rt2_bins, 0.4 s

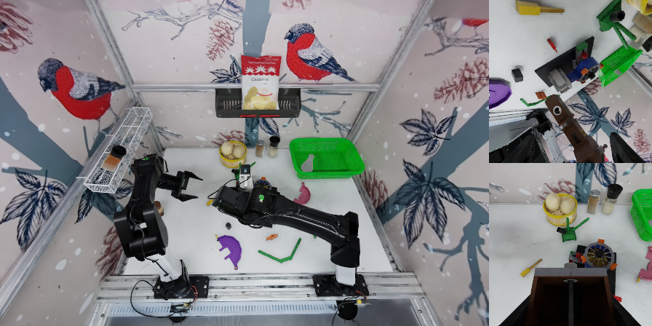R 267 63 284, 82 1 -58, 2 -100 0, 66. L 323 259 209, 18 -76 -62, 80 -25 54, 69. Camera -127 74 901, 65 -1 -76, -1 -100 1

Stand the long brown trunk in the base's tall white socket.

0 139 159 110 128 128 132 186 132 124 126 110 163 141 69
